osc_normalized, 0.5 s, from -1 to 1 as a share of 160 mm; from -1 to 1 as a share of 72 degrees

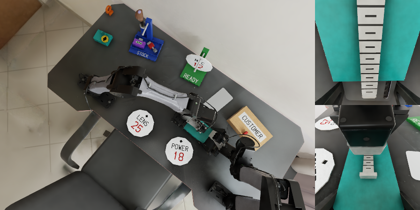R 166 -147 17, 2 89 -45, 100 -2 0, 82. L 169 -10 17, -2 -3 -100, -100 2 1, 76. Camera -6 7 952, 15 12 -98, 63 -78 0

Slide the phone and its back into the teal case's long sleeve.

[0.000, 0.000, 0.000, 0.000, 0.000, 0.000, -0.42, -0.026, 0.001, 0.014, 0.004, 0.010, -0.004, -1.00]
